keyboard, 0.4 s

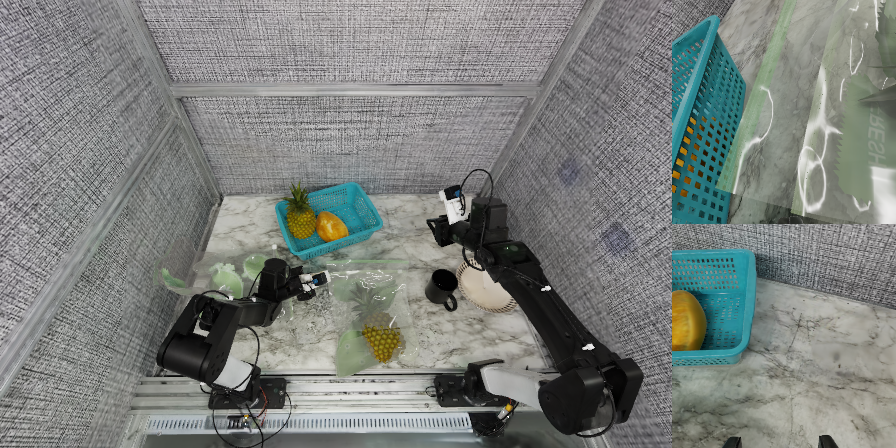R 279 603 501, -30 51 81, 94 0 34, 36. L -50 793 432, 75 38 54, 31 53 -79, 0. Camera 887, 0 78 63, 100 0 0

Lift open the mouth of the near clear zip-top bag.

L> d11 f7 w8 i1 l1
